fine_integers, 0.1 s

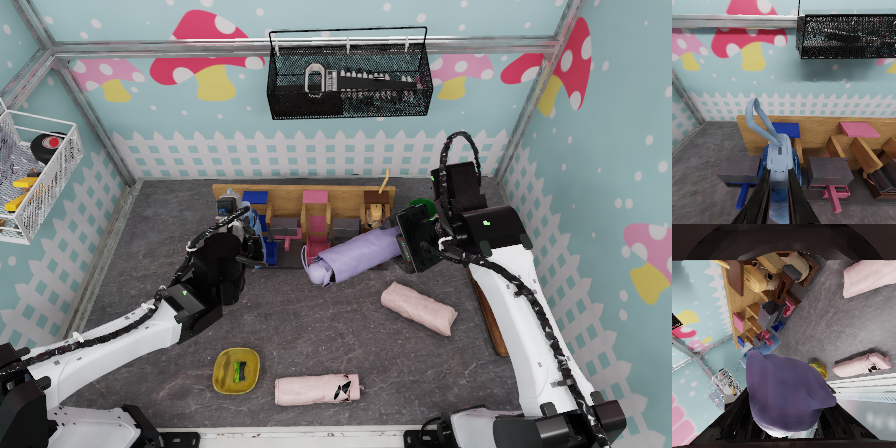R 298 -172 291, 43 51 -74, -69 -34 -64, 58. L 379 118 254, 98 -1 -19, -1 -100 0, 16. Camera -116 -70 882, 61 0 -79, -1 -100 0
29791,-17158,29066,-21149,11722,-1769,5762,37894,11822,25366,24175,-96,19900,1600

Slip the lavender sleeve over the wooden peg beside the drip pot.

30335,-16861,31049,-20656,11091,-2338,1689,37895,11813,25347,24184,-86,19871,0
